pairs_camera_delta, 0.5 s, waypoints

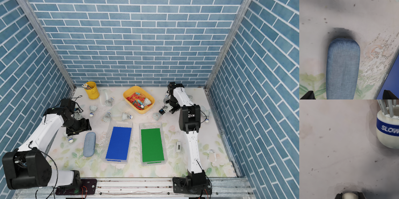R 166 91 1048, 1 66 75, -55 -63 56, 18. L -385 184 824, 11 49 86, 95 -29 4, 71. Camera 881, 1 -64 -77

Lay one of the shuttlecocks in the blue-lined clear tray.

R: position x=+2 y=-34 z=-43 rotation rx=+1.0 ry=-0.1 rz=+0.2 grip=-1 | L: position x=-99 y=-84 z=+67 rotation rx=-6.8 ry=-20.7 rz=-17.0 grip=-11
